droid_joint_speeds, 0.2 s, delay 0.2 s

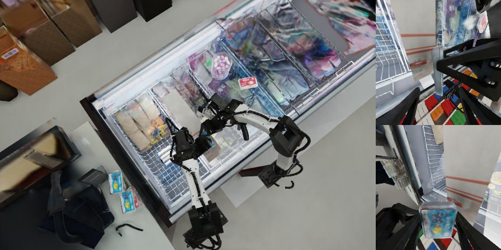R joints 13 112 76 -43 -44 22, 351 -29 495, -3 71 -70, -10 -70 -70, 60. L joints -21 102 73 -48 36 -24, 307 9 525, -4 -62 -79, 1 -79 62, 71. Camera 229 166 1620, 18 -14 -97, -60 -80 0

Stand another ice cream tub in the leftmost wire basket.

[0.01, 0.00, 0.00, 0.01, 0.00, 0.00, 0.40, 0.01, 0.00, 0.01, -0.02, -0.01, 0.01, 0.26]
